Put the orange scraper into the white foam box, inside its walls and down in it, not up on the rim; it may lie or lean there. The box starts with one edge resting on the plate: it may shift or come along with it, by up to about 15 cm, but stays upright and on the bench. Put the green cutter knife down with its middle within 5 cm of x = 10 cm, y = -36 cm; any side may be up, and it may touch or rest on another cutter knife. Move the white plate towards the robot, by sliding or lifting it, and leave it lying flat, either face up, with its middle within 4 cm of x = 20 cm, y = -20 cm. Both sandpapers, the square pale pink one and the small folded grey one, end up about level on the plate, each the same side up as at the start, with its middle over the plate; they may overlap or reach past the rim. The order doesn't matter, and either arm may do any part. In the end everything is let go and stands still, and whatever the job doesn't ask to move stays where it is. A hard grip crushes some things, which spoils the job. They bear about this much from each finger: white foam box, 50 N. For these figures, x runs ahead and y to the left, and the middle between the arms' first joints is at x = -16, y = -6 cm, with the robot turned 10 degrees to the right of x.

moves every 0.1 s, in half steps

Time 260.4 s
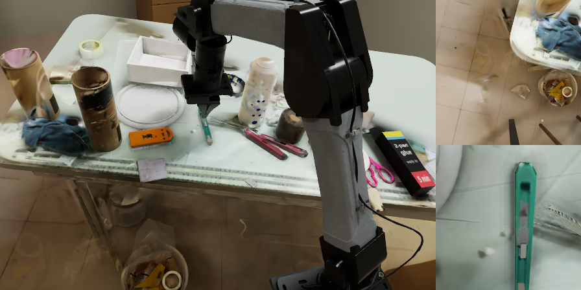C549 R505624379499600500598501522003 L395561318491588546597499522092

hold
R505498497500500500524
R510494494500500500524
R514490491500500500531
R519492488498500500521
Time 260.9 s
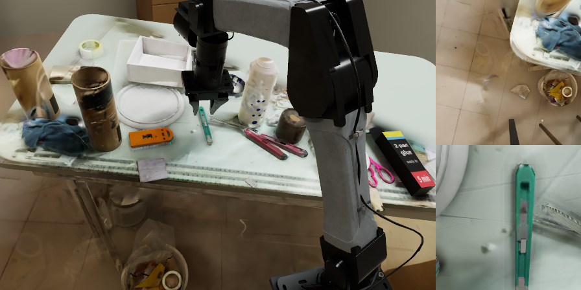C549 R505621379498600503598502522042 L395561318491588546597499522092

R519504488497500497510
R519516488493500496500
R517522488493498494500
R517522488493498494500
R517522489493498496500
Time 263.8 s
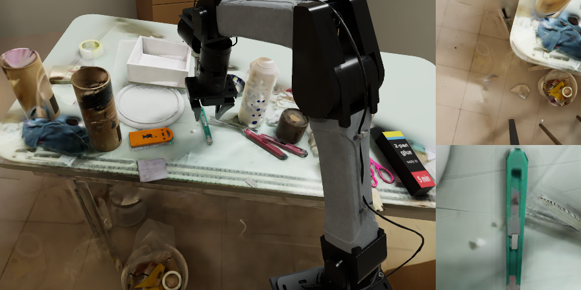C549 R507625377499600501597501524047 L395561318491588546597499522092

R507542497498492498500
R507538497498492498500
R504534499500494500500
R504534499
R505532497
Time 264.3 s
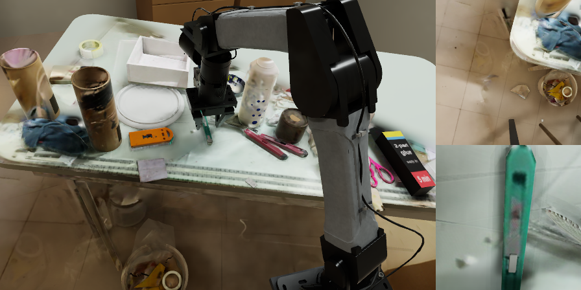C549 R508631377499600500596500528047 L395561318491588546597499522092

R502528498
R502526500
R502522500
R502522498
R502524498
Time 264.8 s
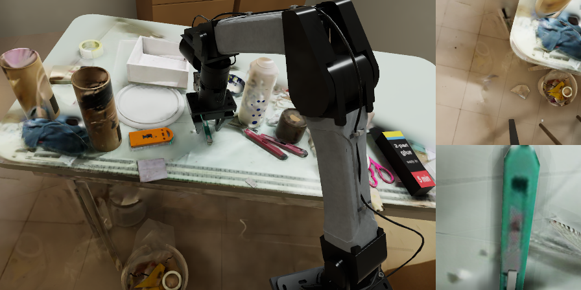C549 R508634377499600500596500528047 L395561318491588546597499522092

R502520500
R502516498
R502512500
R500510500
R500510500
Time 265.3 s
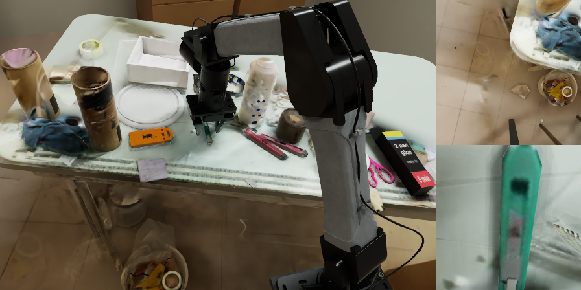C549 R508636377500600500596500528047 L395561318491588546597499522092

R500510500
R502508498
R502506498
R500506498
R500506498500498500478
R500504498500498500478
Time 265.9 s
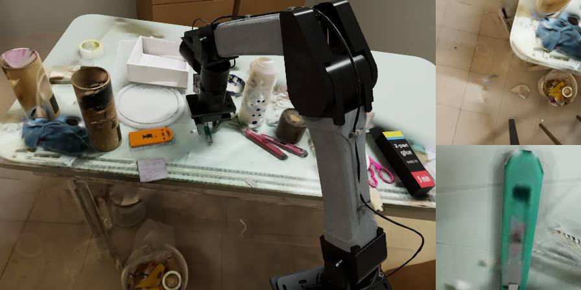C549 R508636377499600501596501529031 L395561318491588546597499522092

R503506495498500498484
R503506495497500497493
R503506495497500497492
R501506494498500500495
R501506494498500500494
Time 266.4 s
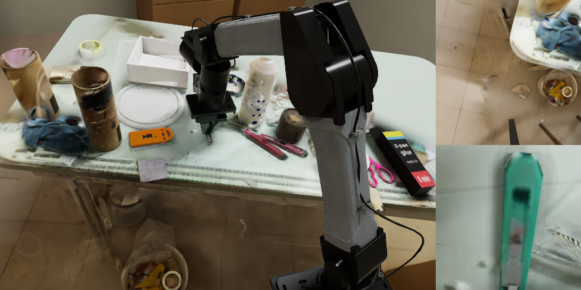C549 R508636378499600501596501529015 L395561318491588546597499522092

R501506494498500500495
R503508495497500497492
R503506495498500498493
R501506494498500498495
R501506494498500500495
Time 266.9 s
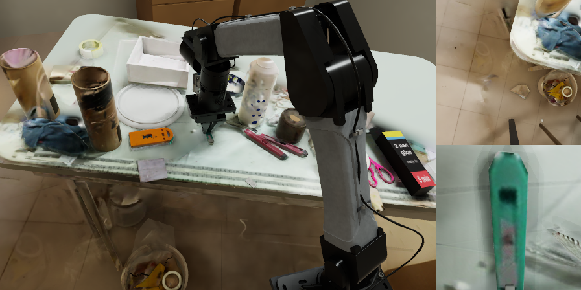C549 R508636378499600501596501529013 L395561318491588546597499522092

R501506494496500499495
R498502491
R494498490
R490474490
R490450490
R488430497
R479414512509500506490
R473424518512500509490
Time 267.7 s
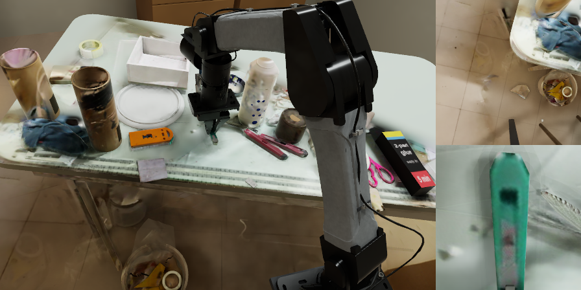C549 R510632374503600495596498529013 L395561318491588546597499522092

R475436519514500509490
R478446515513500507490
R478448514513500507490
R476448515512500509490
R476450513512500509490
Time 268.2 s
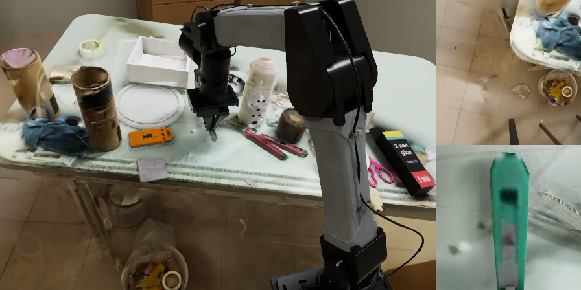C549 R509630375502600496596499529013 L395561318491588546597499522092

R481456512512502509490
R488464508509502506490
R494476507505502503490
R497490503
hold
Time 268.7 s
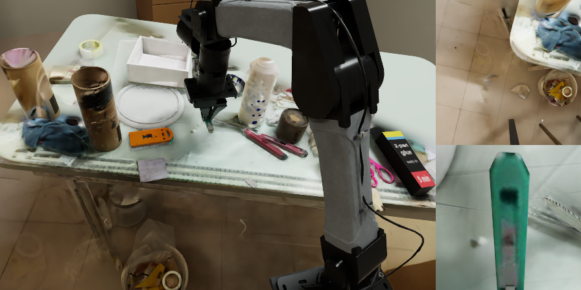C549 R507624377499600501596500528013 L395561318491588546597499522092

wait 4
R509500488500496500490
R519498478500492498490
R532502450501484496490
R536510432503476495490
R532514440501476494490
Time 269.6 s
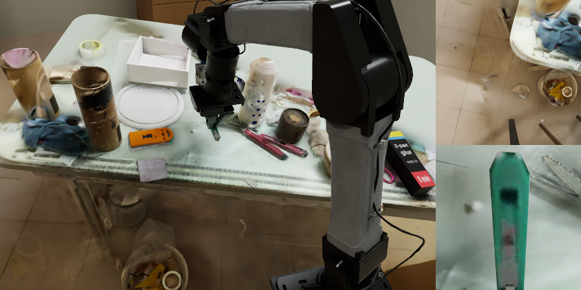C549 R510623370499600501595501532013 L395561318491588546597499522092

R542522444502474492490
R555532449504470491490
R556532451503472488490
R569526467503470488490
R580524481505470489490
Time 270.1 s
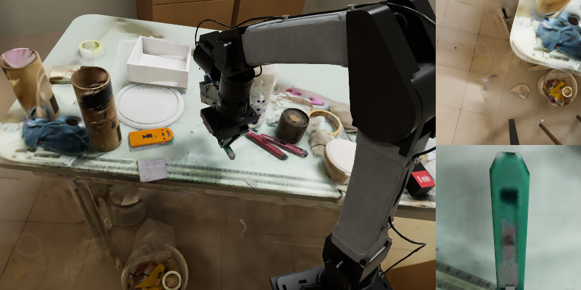C549 R518626359500600504588498548013 L395561318491588546597499522092

R588524485503468486490
R583528495503472486490
R570532498503472488490
R558534497501476488490
R552532496499480487490
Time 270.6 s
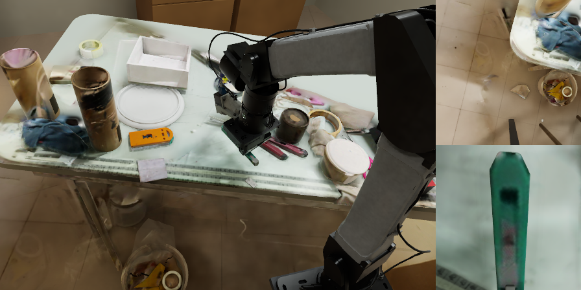C549 R530629358503600506579494560013 L395561318491588546597499522092

R544528496500482490490
R540524495500486492490
R534524495500488492490
R530526497500490492490
R530530495498492491490
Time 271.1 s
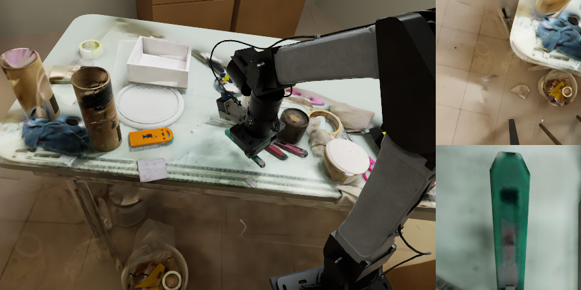C549 R533631358504600508575491566013 L395561318491588546597499522092

R530530493498492491490
R530530495497494493490
R527526492495494493522
R524522493495496493522
R520520492495498493515
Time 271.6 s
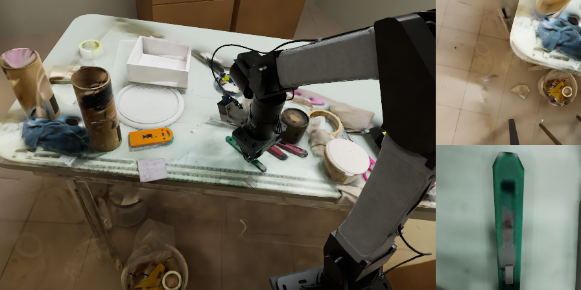C549 R534633358504600509572491568033 L395561318491588546597499522092

R520520492495500493500
R520520492497500493500
R520520492497500493500
R518518492495500495500
R512512494
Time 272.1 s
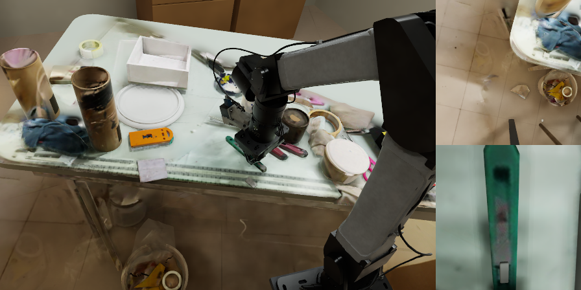C549 R536634358506599508572490568033 L395561318491588546597499522092

R507510497
R503510495
R503510495
R501508496
hold
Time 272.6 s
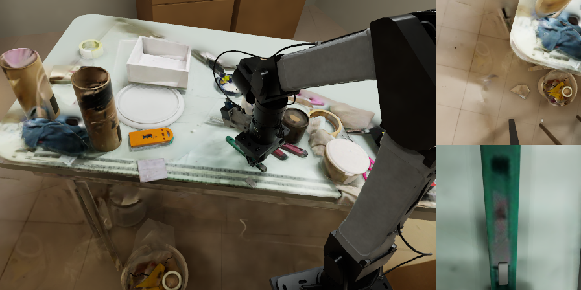C549 R537635357507600507572490569033 L395561318491588546597499522092

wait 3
R496484499502502500500
R492470498
R474450488505512505513
R455428483512520511513
R425430485519528515524
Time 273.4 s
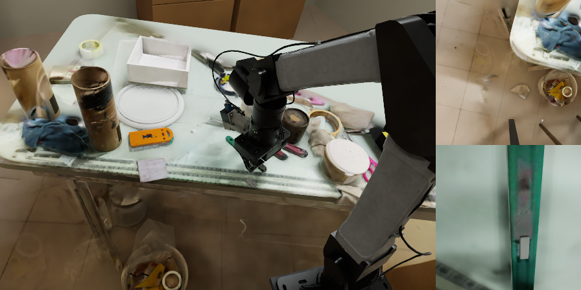C549 R535632353508600505575491566050 L395561318491588546597499522092

R409444485520532519519
R418464483517534516509
R417474485514536518513
R410478490514538520513
R409480494514536520506
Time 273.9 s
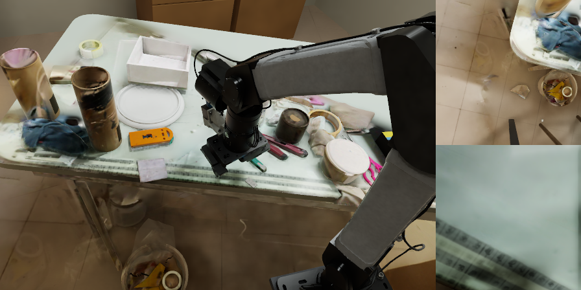C549 R520630347503599511585492552076 L395561318491588546597499522092

R404482498512536517507
R401484502511536517507
R403484504511534515500
R403480504511532515500
R401478504509528514500
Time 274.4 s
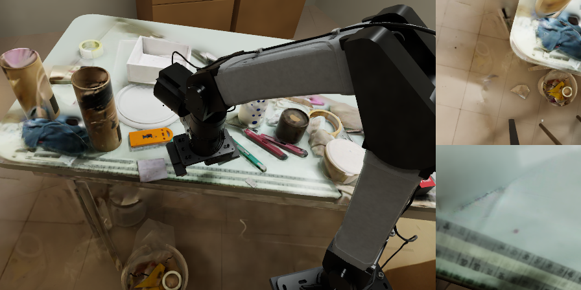C549 R503630346499599515593496537082 L395561318491588546597499522092

R405478503509526514500
R414478501508522512506
R427478498506518510506
R437478496505514507500
R448478496505512505500
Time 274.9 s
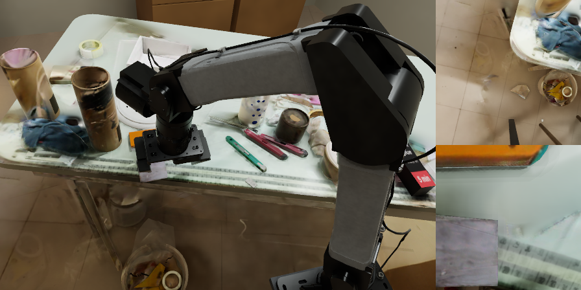C549 R489629345495598518596500528087 L395561318491588546597499522092

R455480498505510503500
R463480500505508503500
R467480499505506503500
R469482499505504503500
R467482499503504503500
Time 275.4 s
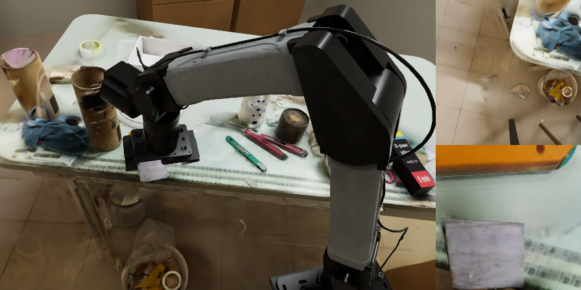C549 R484628344495598519597500525087 L395561318491588546597499522092

R468482497
R468482497
R474482498505502503500
R480482499505502503500
R484484500
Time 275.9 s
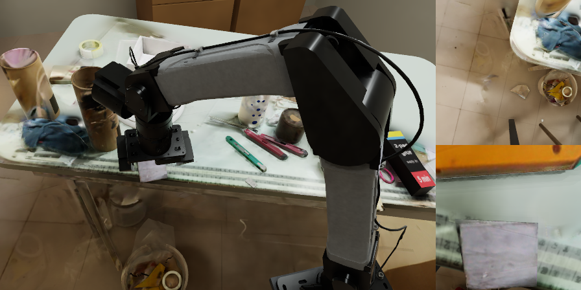C549 R482628344495598519597500525087 L395561318491588546597499522092

R485484501
R485484501
R487486501
R492492500
R498496500
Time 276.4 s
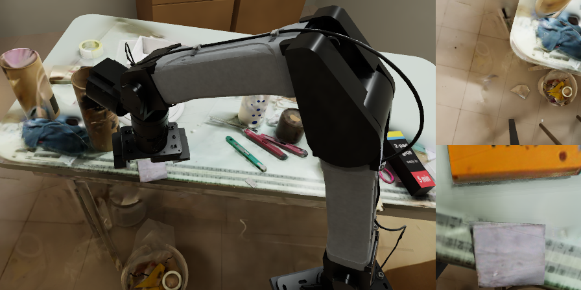C549 R480626344494598521597501524087 L395561318491588546597499522092

hold
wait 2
R499508504500496500500
R498518508
R500530510498492500500
R499536514498490500500
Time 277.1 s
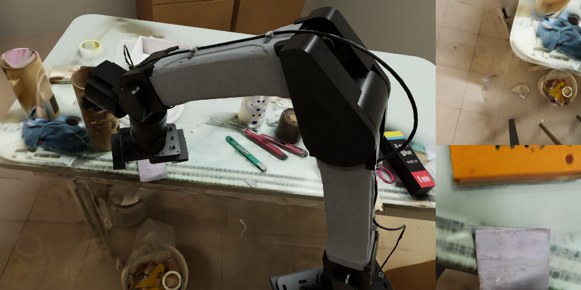C549 R479628345493598521597501525087 L395561318491588546597499522092

R504536511498490498500
R509530506497492497500
R514528503497494497500
R514530503
R516536502495496497500
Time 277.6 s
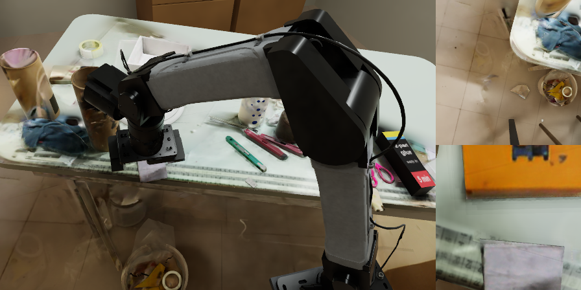C549 R477630346492597522596502529087 L395561318491588546597499522092

R519536498495498497500
R521536499495498497500
R519536496495498497500
R517532496495498497500
R519528496493498494500
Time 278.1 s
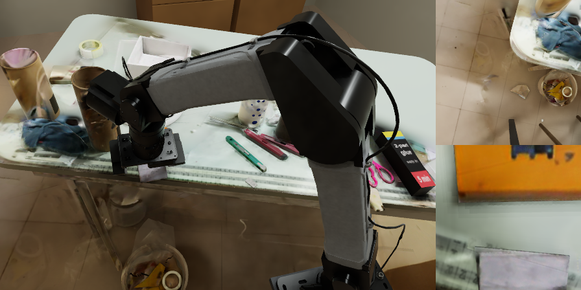C549 R477633346492597522596502529087 L395561318491588546597499522092

R519524496495498497500
R517520498495498497500
R517518498495498497500
R517518498495498497500
R513516497
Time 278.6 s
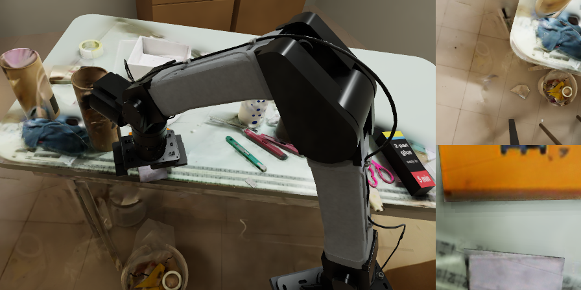C549 R479635346493598521596500529087 L395561318491588546597499522092

R507512495
R503506497
hold
hold
hold
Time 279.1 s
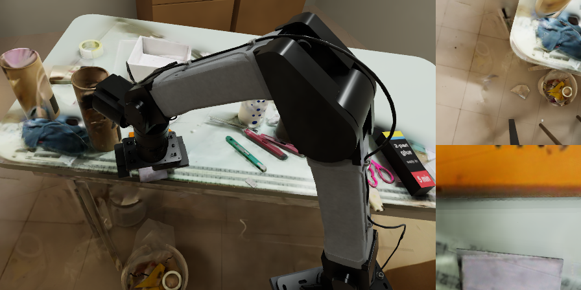C549 R479636346493598520595501530087 L395561318491588546597499522092

R500502498500500500460
R502502498500500500460
R503502497498500500460
R503502497498500500465
R501502496498500500480
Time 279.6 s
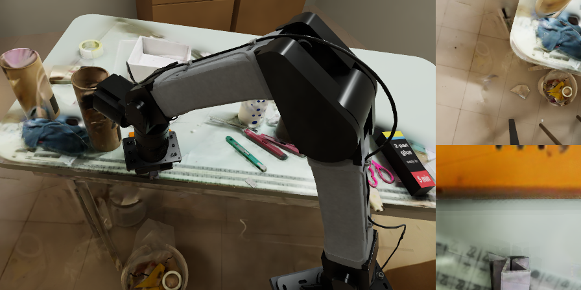C549 R479636346493598520595501530020 L395561318491588546597498522092

R501502496498500500494
R501502496
hold
hold
R501496496
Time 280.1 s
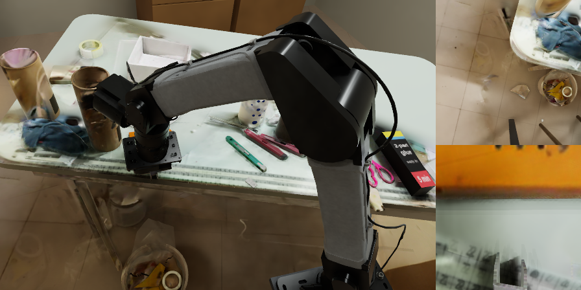C549 R479636346493598520595501530017 L395561318491588546597498522092

R501488496
R500468498
R500444500
R493424503
R481404512508502510500
R471408520511502515500
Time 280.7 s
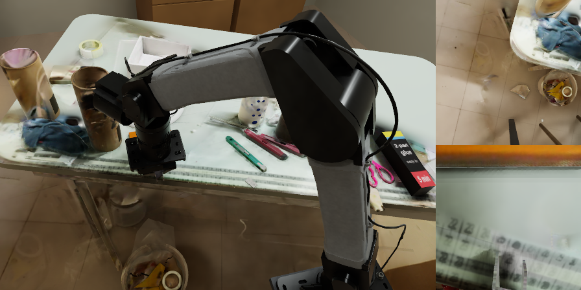C549 R483633344500599515595496530017 L395561318491588546597498522092

R471422520513502515500
R475436519511502515500
R480444516509502512500
R480444516511502513500
R478444515511502513500
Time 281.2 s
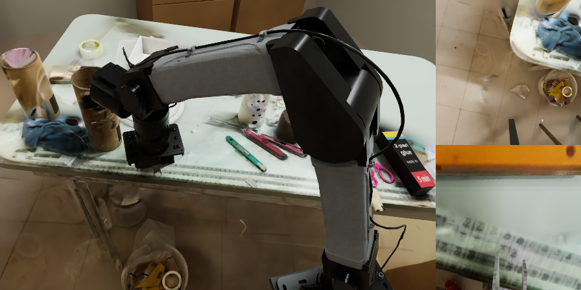C549 R481629345497599516595498530017 L395561318491588546597498522092

R480452514509502512500
R490468510506502508500
R499490504
hold
hold
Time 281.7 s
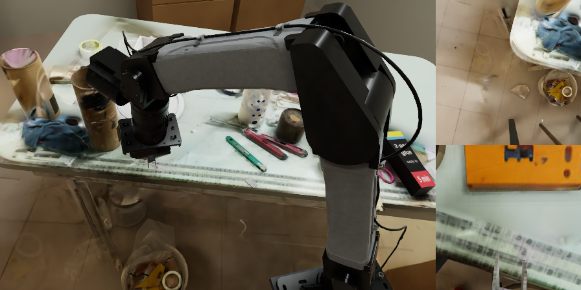C549 R479623346492598519595502530017 L395561318491588546597498522092

hold
hold
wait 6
R501504515500496498500
R502506529500492498500
R501508558500486498500
